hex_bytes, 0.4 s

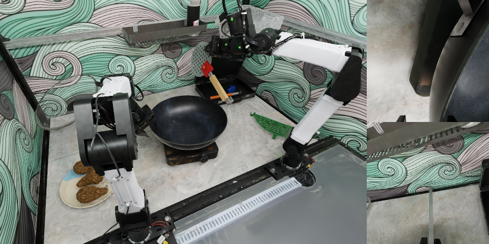R 95 296 800, -54 36 76, 83 33 44, 4. L -123 511 558, 36 91 21, 78 -42 47, 34. Camera 665, 0 64 77, 100 1 0

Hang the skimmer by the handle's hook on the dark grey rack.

79F7C480783077174EFFF7E68FC7419609F5997A20
